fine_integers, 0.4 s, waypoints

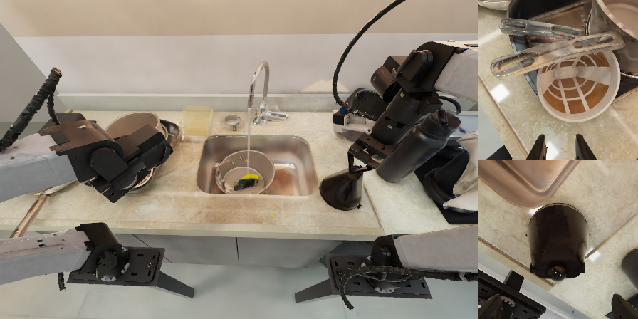R 227 -296 330, 1 2 -100, 66 -75 -1, 92. L 177 306 303, 43 48 -77, 80 -59 7, 27. Camera -85 -5 718, 62 4 -78, 4 -100 -2
22747,-29565,33041,-29221,-11090,-324,9230,17693,30611,30339,-24325,-12654,-9318,2684

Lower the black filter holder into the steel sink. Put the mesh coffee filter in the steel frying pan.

22767,-29547,33035,-29219,-11092,-341,9286,16575,32853,30092,-23310,-12553,-9431,2596
